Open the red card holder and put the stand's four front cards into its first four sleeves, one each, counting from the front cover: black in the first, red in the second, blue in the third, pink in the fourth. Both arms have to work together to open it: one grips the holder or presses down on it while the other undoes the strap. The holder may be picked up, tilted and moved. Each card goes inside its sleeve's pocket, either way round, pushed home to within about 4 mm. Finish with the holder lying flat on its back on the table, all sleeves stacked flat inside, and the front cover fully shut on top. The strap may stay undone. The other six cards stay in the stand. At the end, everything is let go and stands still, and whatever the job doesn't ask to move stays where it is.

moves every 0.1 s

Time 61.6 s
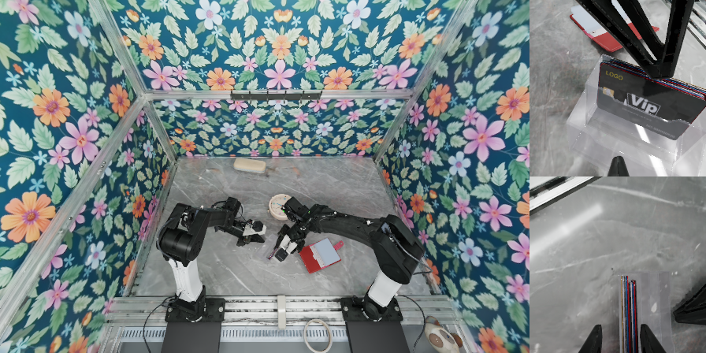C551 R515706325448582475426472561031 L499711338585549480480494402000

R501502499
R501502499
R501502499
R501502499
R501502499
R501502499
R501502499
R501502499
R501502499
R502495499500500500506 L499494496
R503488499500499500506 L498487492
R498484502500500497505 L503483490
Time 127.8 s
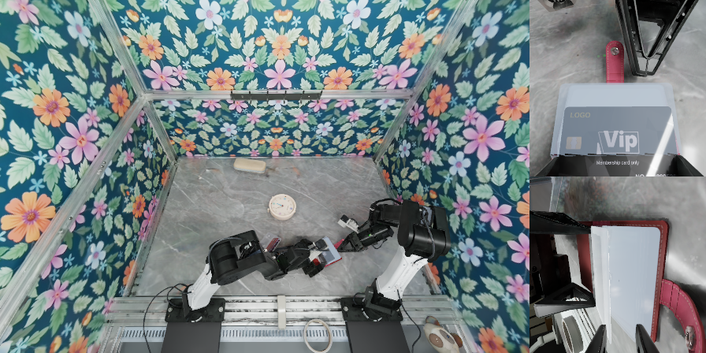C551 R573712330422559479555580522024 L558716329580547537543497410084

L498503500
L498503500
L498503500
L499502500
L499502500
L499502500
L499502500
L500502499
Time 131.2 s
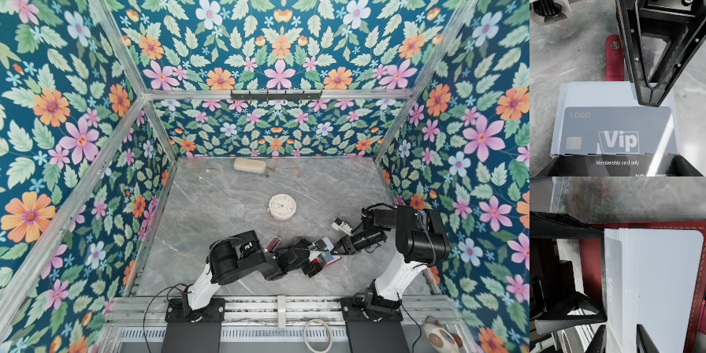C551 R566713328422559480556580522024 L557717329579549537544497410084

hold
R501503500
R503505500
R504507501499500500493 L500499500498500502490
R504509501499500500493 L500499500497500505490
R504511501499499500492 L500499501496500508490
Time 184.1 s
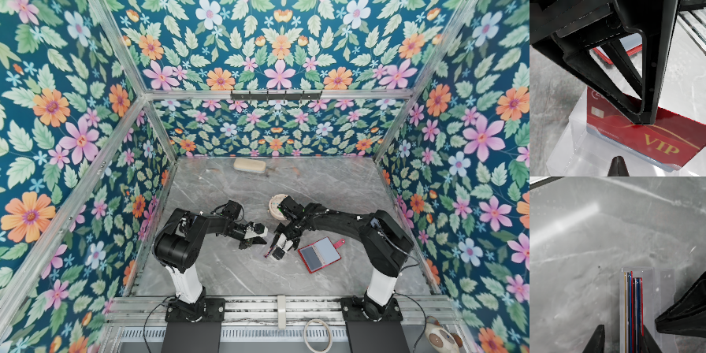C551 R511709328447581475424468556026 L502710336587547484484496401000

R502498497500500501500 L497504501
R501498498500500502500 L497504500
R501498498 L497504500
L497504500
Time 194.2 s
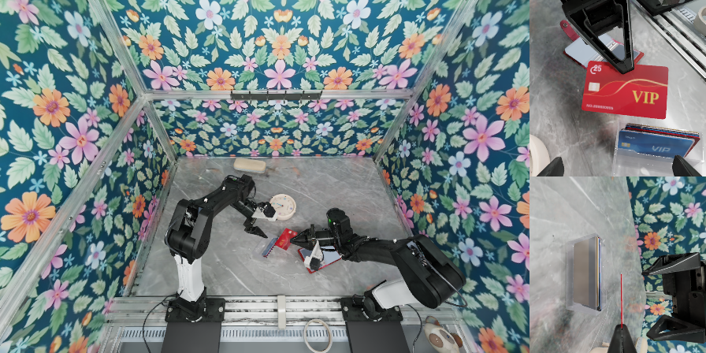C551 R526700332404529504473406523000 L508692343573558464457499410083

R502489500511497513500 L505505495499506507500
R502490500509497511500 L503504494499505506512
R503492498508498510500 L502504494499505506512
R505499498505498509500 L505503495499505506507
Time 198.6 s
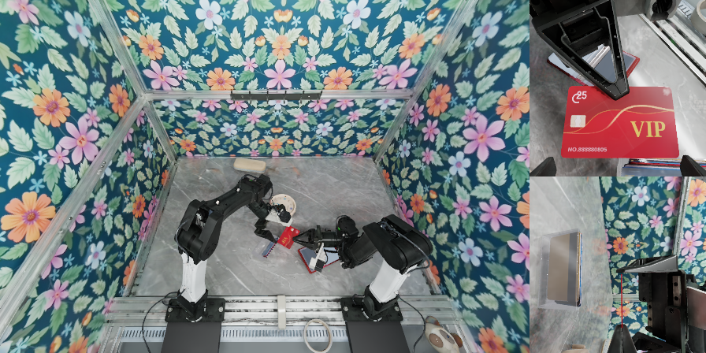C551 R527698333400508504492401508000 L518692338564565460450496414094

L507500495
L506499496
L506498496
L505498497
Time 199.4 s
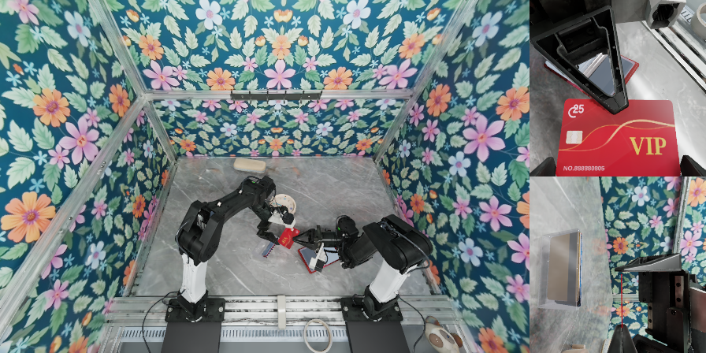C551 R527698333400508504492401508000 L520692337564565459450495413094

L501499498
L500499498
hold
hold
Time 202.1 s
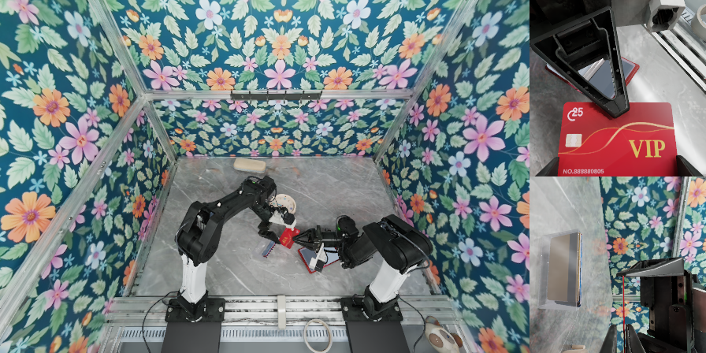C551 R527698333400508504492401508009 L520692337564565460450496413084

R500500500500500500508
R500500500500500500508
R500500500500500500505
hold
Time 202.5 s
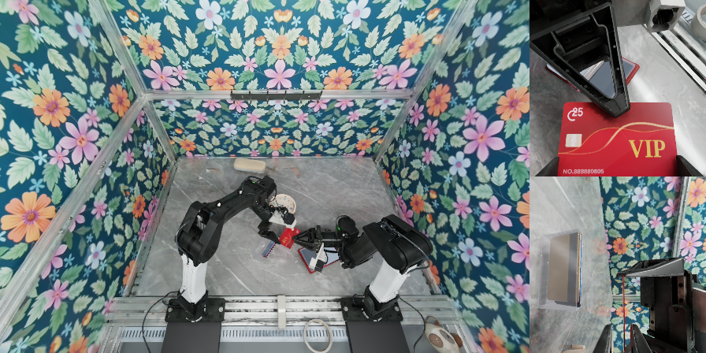C551 R527698333400508504492401508016 L520692337564565460450496413084

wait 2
R505499497
R511499493
R515498492
R516495490
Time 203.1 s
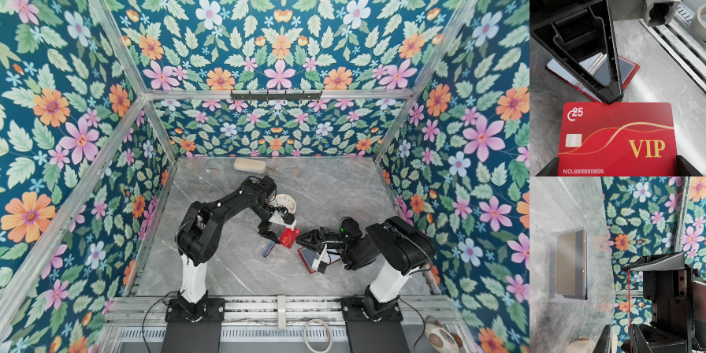C551 R531699333401509507492401510016 L520692337564565460450496413084

R516496493495500500500
R516498494486502499500
R516500497479504498500
R517502499473505497500
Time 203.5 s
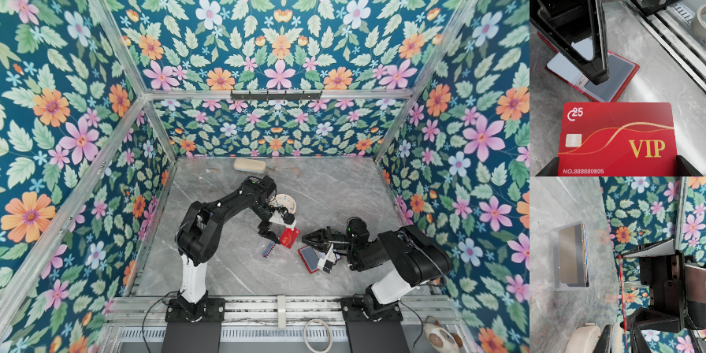C551 R537697333401511512492402519016 L520692337564565460450496414084

R517506500470505497500
R517508500467505497500
R516509501466505498500
R516506502467506498500
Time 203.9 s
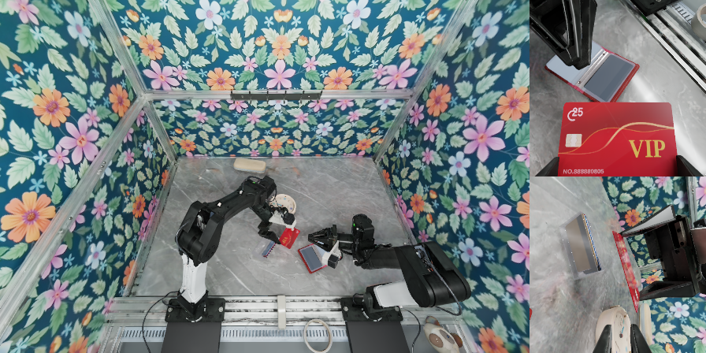C551 R543698334403518518491411544016 L520692337564565460450496414084

R516504501467506499500
R516504500467505499500
R516504499467505499500
R515503498467505499500
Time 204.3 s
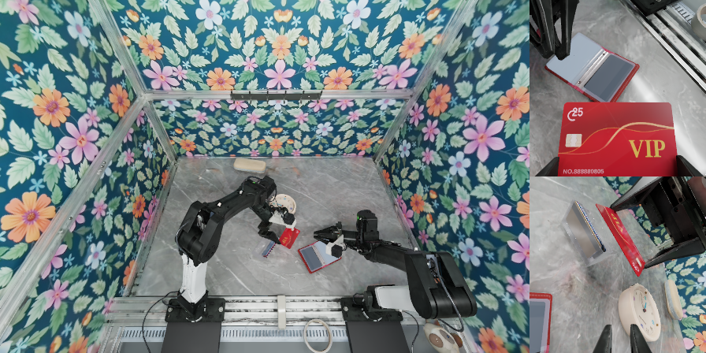C551 R549699336406527522495427568016 L520692337564565460450496414084

R515503496468506500496
R515502496469506500500
R516502497469507499500 L506502496500493502490
R516502498469507499500 L512504493500486504490
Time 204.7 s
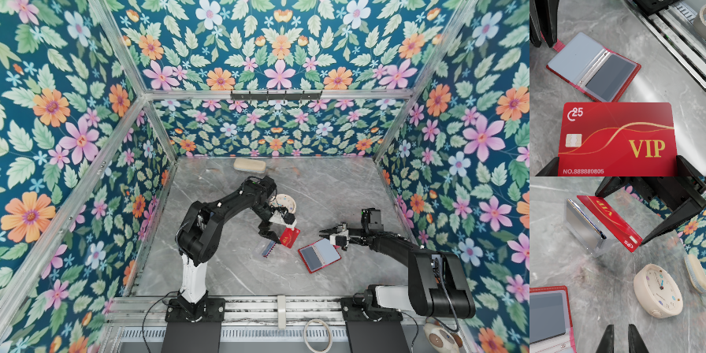C551 R555699338409535522501448585013 L521693337564566461452495412084

R516505497468507499500 L517505489500480506490
R515506495468507499500 L520499490502477507490
R515506494469507498500 L522494497504474505490
R514505493469508498500 L522494500504472505490
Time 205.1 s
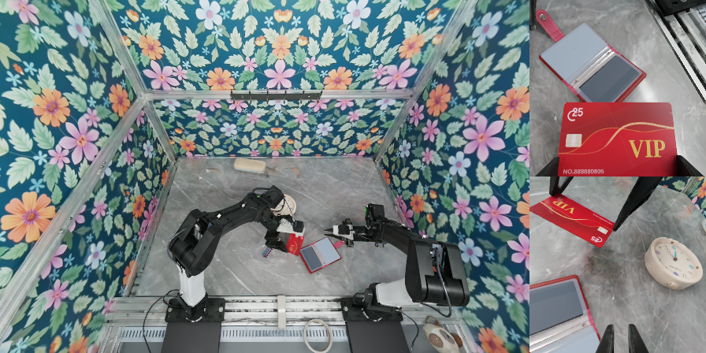C551 R560700339412543519508473596013 L527697331563572471468491406084

R513505493469508498500 L521498501503471506490
R512505492469508499500 L521498501503471506490
R511505492468509499500 L520498502504470505490
R511505491468509499500 L519498503505470505490
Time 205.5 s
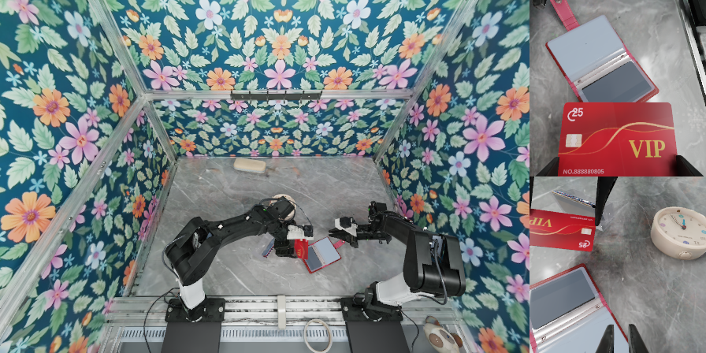C551 R564702339415551515516497599013 L533700328560579486491489401084

R510504490468510499495 L517498504505470504490
R510505491468510499495 L517497505505470504490
R509505490468510499500 L515499505505473502490
R509505490468510499500 L515501505505476501490
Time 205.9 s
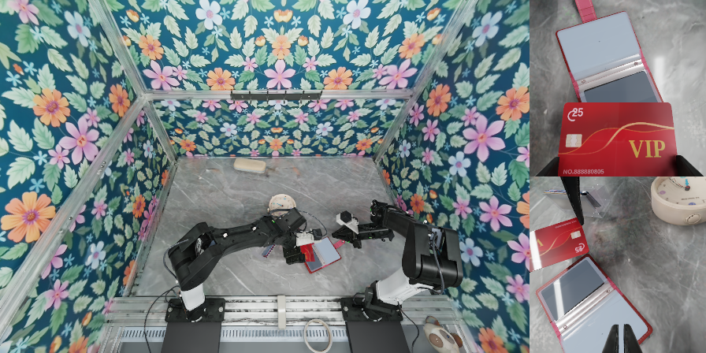C551 R568704338418557509526522594006 L539703326555584501513492401084

R509505489468510499500 L514504505505479500490
R508505488468510499500 L514509505504482500490
R508505488468511499500 L513514504503483500490
R508504487468511499500 L513517504503484501490
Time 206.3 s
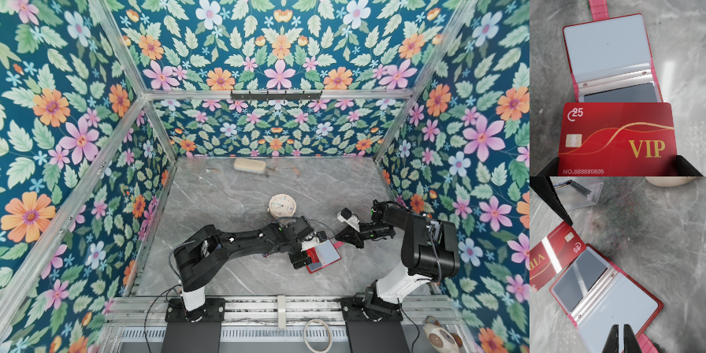C551 R571706337421561502536544582006 L542707326551586509527495404084

R509504487468511499500 L513515503503485500490
R508504488468510499500 L514514503504485499490
R508504487468510499500 L515512504504486498490
R506502487470509500500 L515510505504486498490
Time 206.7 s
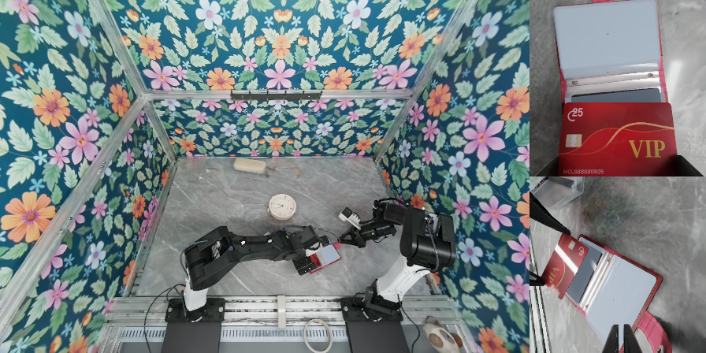C551 R574709337423563494546562564006 L544714324545588514537497407084

R504499488475508500500 L513505506504488497490
R504498488476507501500 L512498508504491496490
R503498489476507501500 L512491510505493495490
R504499489476507501500 L512489510505495494490
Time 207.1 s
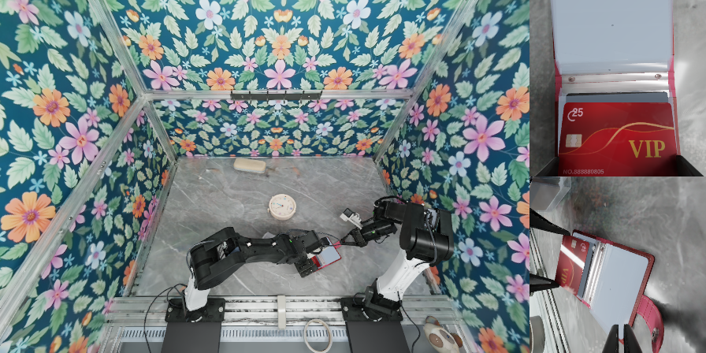C551 R576711336424564488551571548006 L545717324542589518542498409084

R503498488477507501494 L511490508504496494490
R503497488477507501494 L509491507504497495490
R503497489477507501500 L509492506504497495490
R501496490480505501500 L508492505503498496490
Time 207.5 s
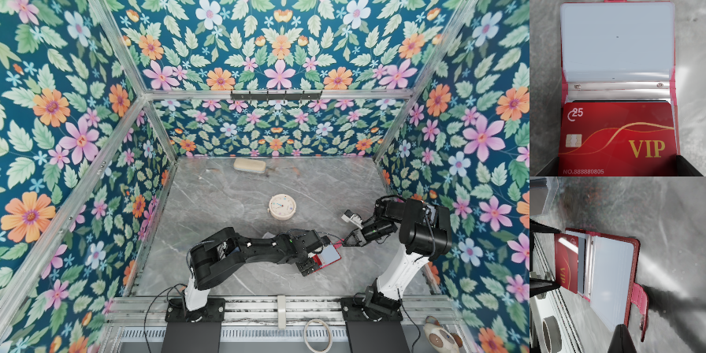C551 R578713336424563483556576533000 L546715325544588520544498410084

R499494490485503502500 L506494503502498497490
R497492491489502503500 L503496502
R496491492491501503500 L502496502
R496491492492501503500 L501497501
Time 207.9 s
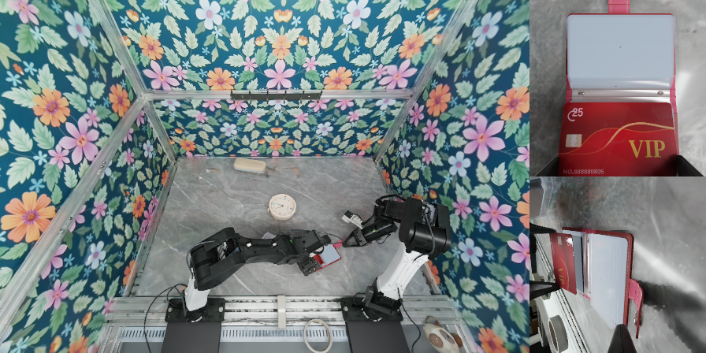C551 R579713335424563481557577528000 L547715326545587522545499411084

R496491493493501503500 L501498500
R496492493494501503500
R497494494495500503500
R497496496496500502500
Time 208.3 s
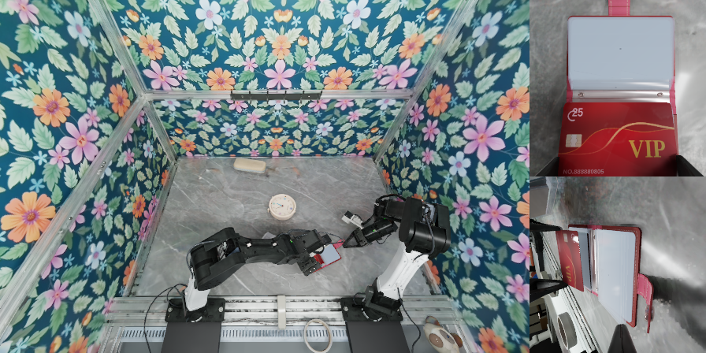C551 R578711334423560478556579524000 L547714326545586522545499411084

R498497498
R499498499
hold
hold
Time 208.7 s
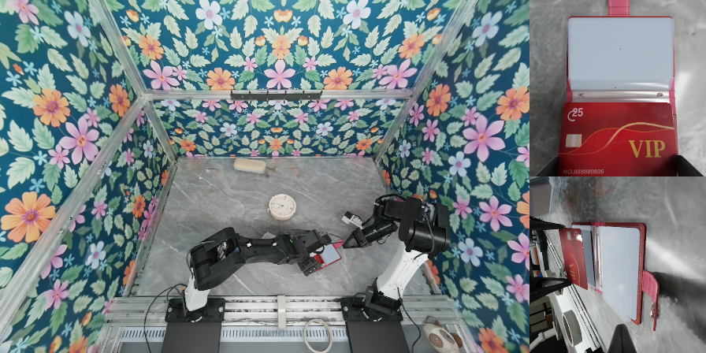C551 R578711334423559477555580522000 L547714326546586522545499411084

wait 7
R498507500 L502501500
R496514498 L504503500
R497514498 L504503501
R496517495 L504507500
R496518495 L503511500
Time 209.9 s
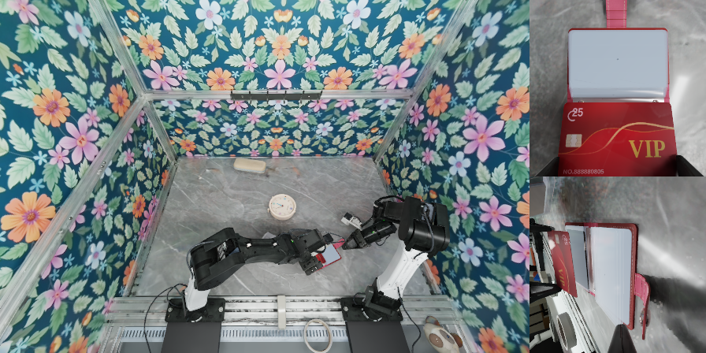C551 R578714333423560478556580523000 L549713326547585522545499411084

R495518495 L503513500499499502490
R495515496 L502513500
R495511497 L502512501
R494509497 L502511502
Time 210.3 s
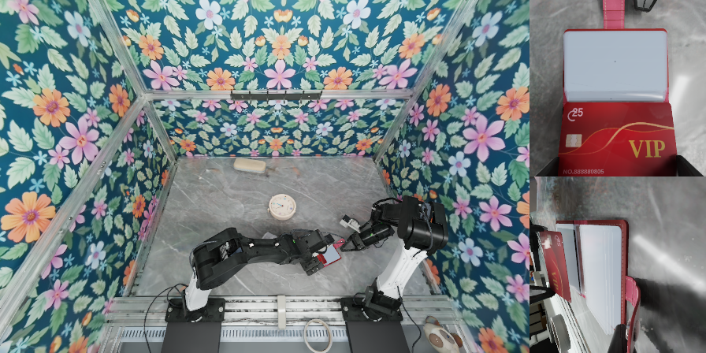C551 R577717332423560478556580524000 L550714326547586522545499411084

R493509497 L503512502
R493509496 L503513502
R493509496 L502512502
R493509496 L502511502
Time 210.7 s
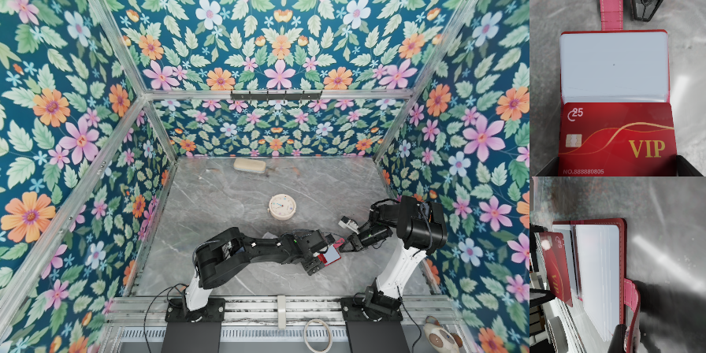C551 R576718332423560478556579524000 L551715326546586522545499411084

R494508496 L502510502
R495506497 L502510502
R497505497 L501510502
R497504497 L501510502
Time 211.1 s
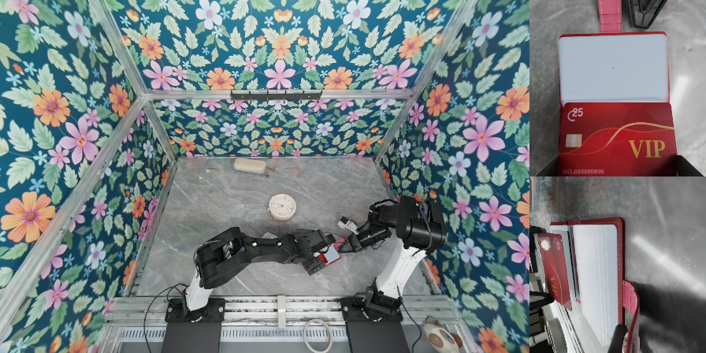C551 R575719332423560478556579524000 L552715326546586522545499411084

R497504497 L500510502
R497504497 L500509501
R497503497 L499508501
R498502499 L499505501
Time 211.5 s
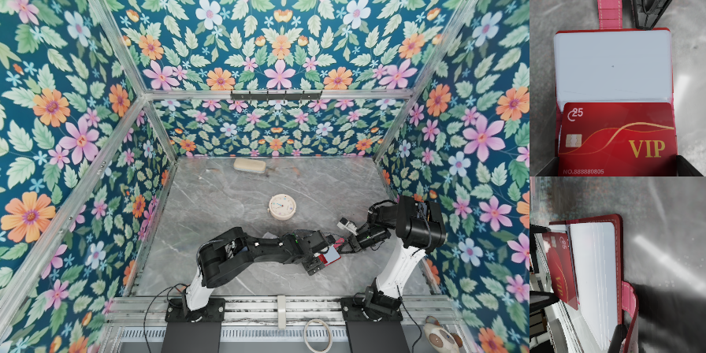C551 R575720331423560478555580523000 L552717327545586522545499411084

L500502501
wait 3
L499501501
L498501501500499500490
L498501501
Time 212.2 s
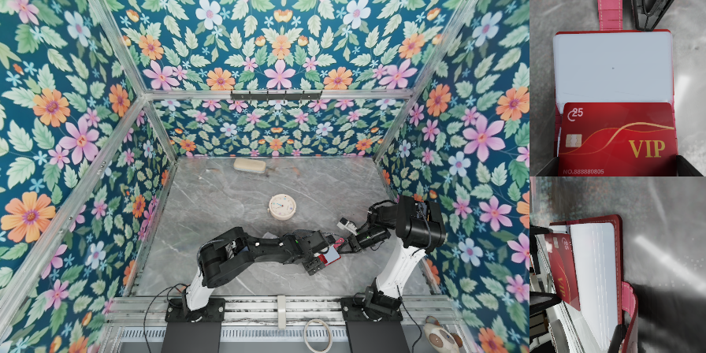C551 R574720331423559478555580522000 L552717327546586522546499411084

L498502500
L498502500500498500490
L497503500
L496503500
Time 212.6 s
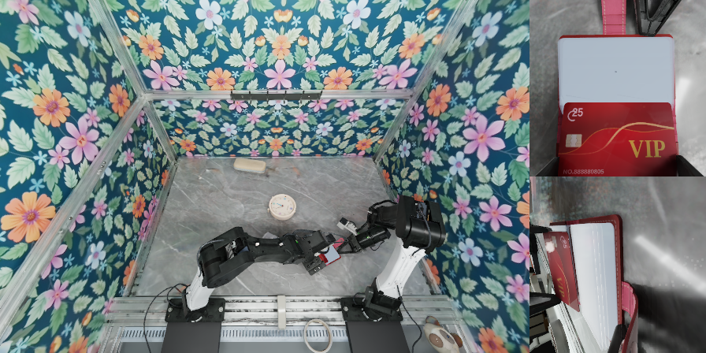C551 R574720331423559478555580522000 L552717327546586523547499412084

L496504499
L496504498
L496503498
L497502499
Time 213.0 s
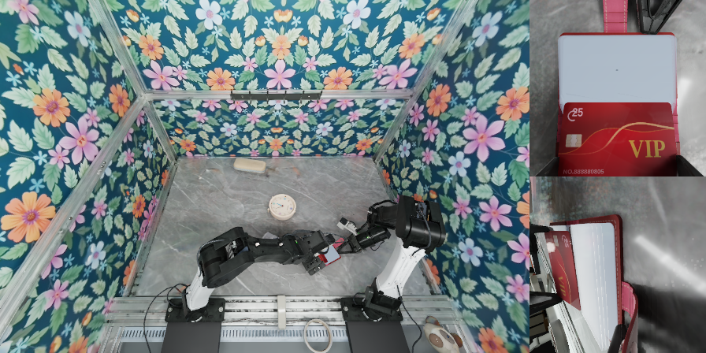C551 R574720331423559478555580522000 L552717327546586523547499412084

L497502499
L497502499
L497502499
L497502499
L497502499
L497502499
L497502499
L497501499
L497501498
L496501498
L495501498
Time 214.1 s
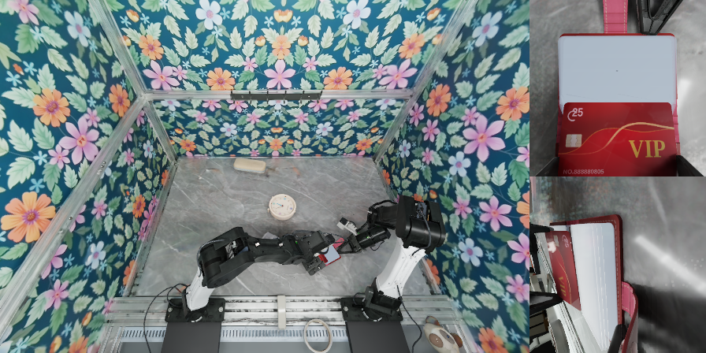C551 R574720331422559478555580522000 L552717327546585524547498412084

L494501498
L494501497
L495501497
L496500498
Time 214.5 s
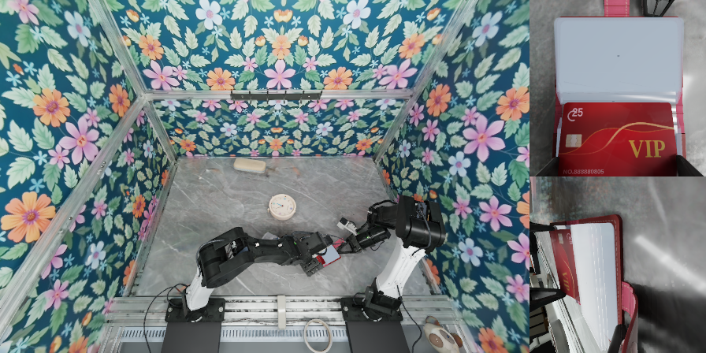C551 R574720331422559478555580522000 L550719327544587523548499412084

L502494501
L502494501
L502494500
L502494500
L502495501
L502495501
L502495501
L502495501
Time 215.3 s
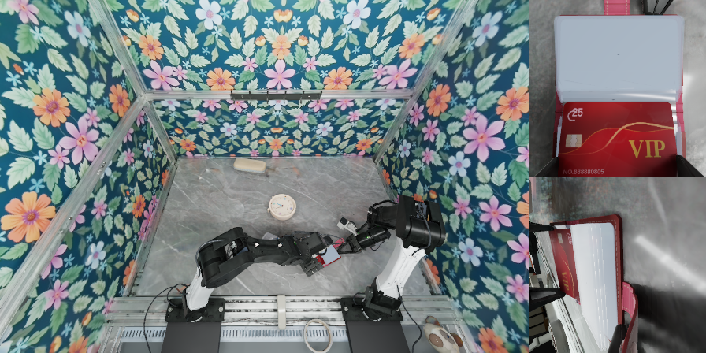C551 R574720331422559478555580522000 L550719326544587523548499412084

L503495501
L504496501
L504496501
L504496501
L505496502
L505496502
L505495502
L506495502
L506495502
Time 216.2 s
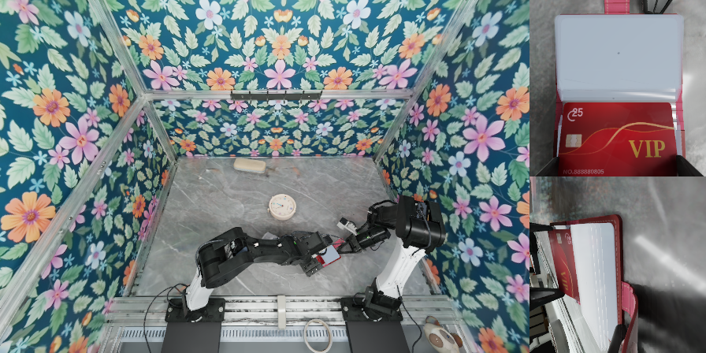C551 R574720331422559478555580522000 L550719326544587523548499412084

L506495502
L505497502
L503498501
hold
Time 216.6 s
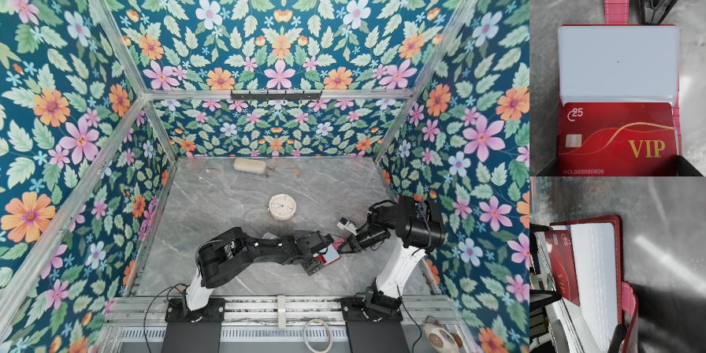C551 R574720331422559478555580522000 L551717327545586523548499412084

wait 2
L502501500
L503501501
L503501501499500500490
L503503501
L500505500
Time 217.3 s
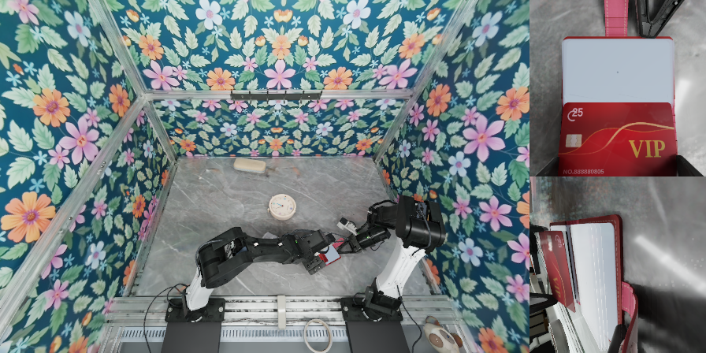C551 R574720331422559478555580522000 L552716328547585524548499412084

L498508499
L497509499
L497509499
L497509499
L497508498
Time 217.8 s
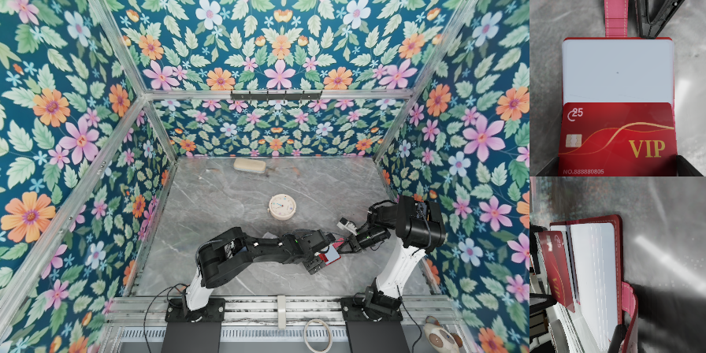C551 R574720331422559478555580522000 L552716328546585524548499412084

L498508498
L498507498
L499505499
L499502499
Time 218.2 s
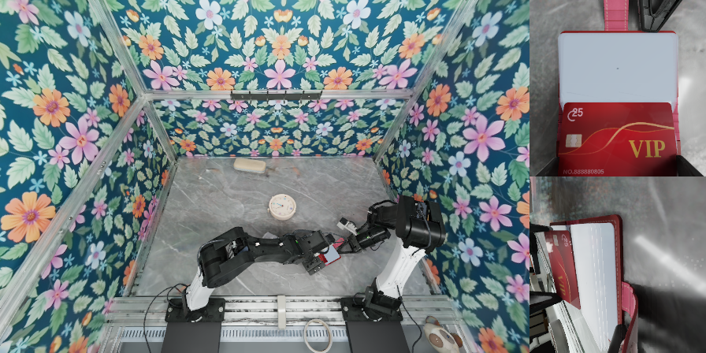C551 R574720331423559478555580522000 L552717327545586523548499412084

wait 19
L498501500
L497500499
L497499499
L496499498
L495499499
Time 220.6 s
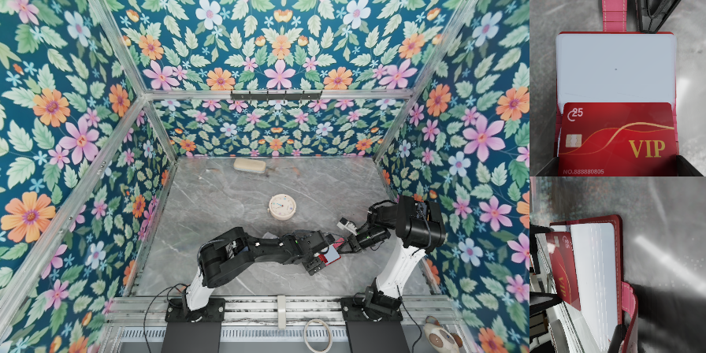C551 R574720331423559478555580522000 L552717327546586523548498412085

L495499499
L495500499
L495500499
L495500499
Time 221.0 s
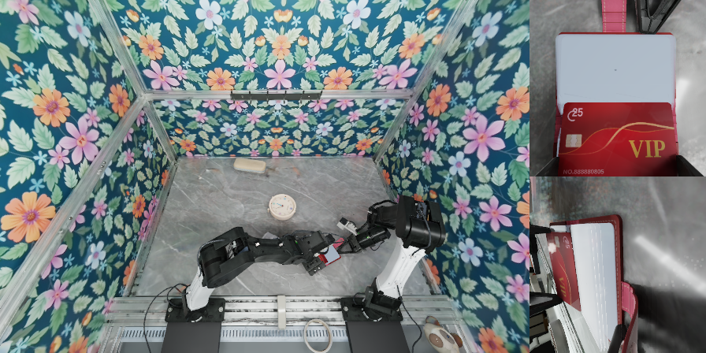C551 R574720331423559478555580522000 L552717327546586523547498412085

L495500499
L496500499
L497500500
L501497501
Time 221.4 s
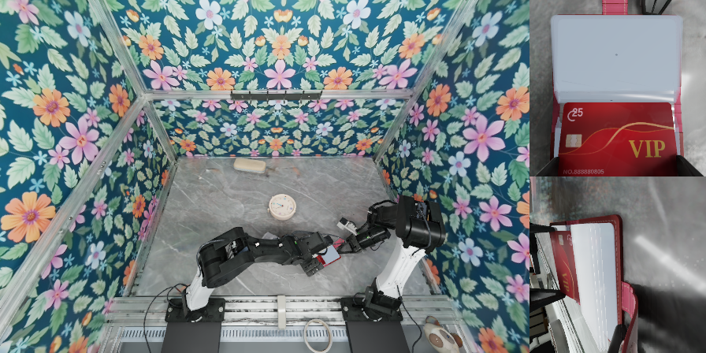C551 R574720331423559478555580522000 L550719326544587522548498412085

L505494503
L505494502
L505494502
L505494502
L505495502
L504495502
L505495502
